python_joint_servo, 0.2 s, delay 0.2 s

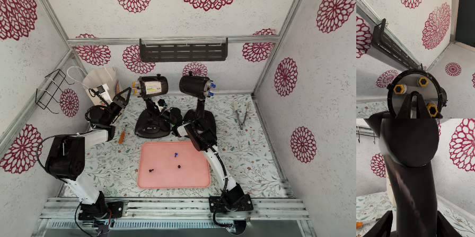R joints 29 147 91 66 -29 6, 520 81 139, 51 84 18, 86 -52 0, 55. L joints -8 103 55 74 31 -58, 464 153 333, 68 -62 39, -68 -35 64, 7. Camera -159 -76 894, 61 0 -79, -5 -100 -3
right.servo_j([0.507, 2.572, 1.591, 1.159, -0.498, 0.107])
right.gripper.move(0.055)
left.servo_j([-0.137, 1.795, 0.962, 1.283, 0.539, -1.014])
left.gripper.move(0.007)

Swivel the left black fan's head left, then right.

right.servo_j([0.506, 2.571, 1.592, 1.146, -0.512, 0.102])
right.gripper.move(0.013)
left.servo_j([-0.108, 1.808, 1.007, 1.227, 0.604, -1.153])
left.gripper.move(0.000)
